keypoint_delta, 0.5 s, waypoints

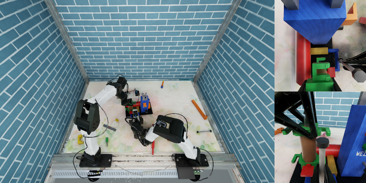R -23 771 431, -13 9 99, 99 -3 14, 7. L -51 722 490, 50 87 7, 13 1 -99, 36. Camera 861, 0 77 64, 100 1 0

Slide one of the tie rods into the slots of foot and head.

R499505518504483503490485501 L500504500494501534503503463
